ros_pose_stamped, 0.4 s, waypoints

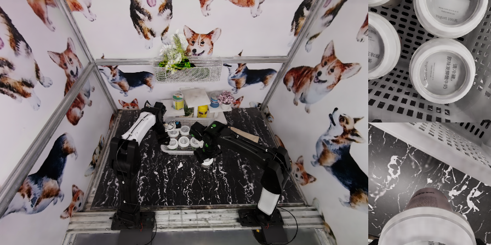R 248 -58 159, 5 -1 -100, 42 -91 3, 71. L 395 162 132, 6 -23 -97, -96 -27 1, 80. Camera -114 58 882, 64 -1 -77, -2 -100 -1
right_pose: {position: {x: 0.2478, y: -0.0579, z: 0.1591}, orientation: {x: 0.976, y: 0.217, z: 0.023, w: 0.008}}
right_gripper: {position: 0.0714}
left_pose: {position: {x: 0.3952, y: 0.1617, z: 0.1321}, orientation: {x: 0.791, y: -0.600, z: 0.092, w: 0.073}}
left_gripper: {position: 0.0799}

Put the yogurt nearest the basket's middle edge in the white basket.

right_pose: {position: {x: 0.3492, y: -0.0903, z: 0.2228}, orientation: {x: 0.855, y: 0.505, z: 0.109, w: -0.050}}
right_gripper: {position: 0.0668}
left_pose: {position: {x: 0.3742, y: 0.2344, z: 0.1949}, orientation: {x: 0.925, y: -0.309, z: 0.208, w: 0.069}}
left_gripper: {position: 0.0793}
